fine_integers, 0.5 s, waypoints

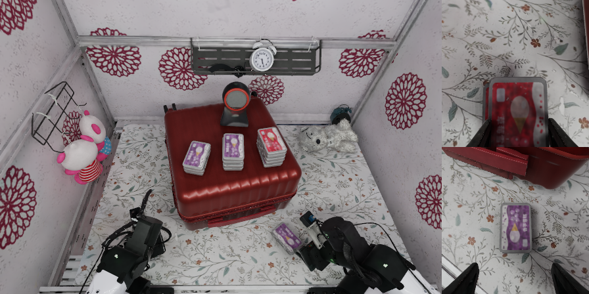R 137 -194 107, 47 35 -81, 60 -80 0, 80. L 163 292 66, 55 11 -83, 29 -95 7, 59. Camera -121 77 879, 64 -2 -77, -1 -100 1
13735,-19440,10679,-26792,-8851,-8648,7986,16314,29243,6600,-29501,-4744,-9056,5930

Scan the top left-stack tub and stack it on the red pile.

13731,-19453,10663,-26800,-8845,-8639,8026,15520,30243,5438,-29030,-4494,-8454,4856
